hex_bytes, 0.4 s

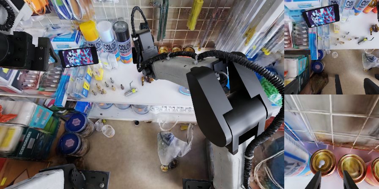R -13 478 473, -11 54 83, 99 4 10, 34. L -264 261 235, 2 89 45, 100 1 -8, 94. Camera 575, -3 89 46, 100 4 0

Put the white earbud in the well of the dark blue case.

7D67A68757F07FA7F9BCB800800800800800800000
